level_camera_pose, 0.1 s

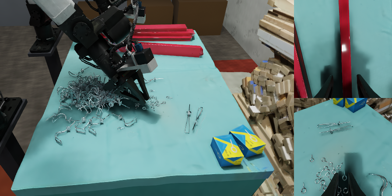R -8 359 427, 67 64 -37, -50 2 -87, 17. L -80 349 734, 38 92 -6, -16 0 -99, 39. Camera 391, 0 64 77, 100 0 0
R498590357567564463450502413017 L480587433538592494484500401039

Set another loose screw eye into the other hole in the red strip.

R497594356565565461450498413016 L482588433541591494484501401030
